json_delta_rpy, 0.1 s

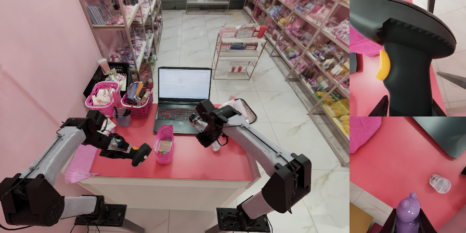R 282 -150 171, 19 10 -98, 64 -77 5, 26. L 224 214 164, 5 -56 -82, -95 23 -22, 51. Camera -96 -34 804, 64 3 -77, 3 -100 -2

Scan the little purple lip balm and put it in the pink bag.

{"right": {"position": {"x": 10.0, "y": 27.0, "z": 9.5}, "rotation": {"roll": -0.4, "pitch": -1.6, "yaw": 6.8}, "grip": 0.23}, "left": {"grip": 0.49}}
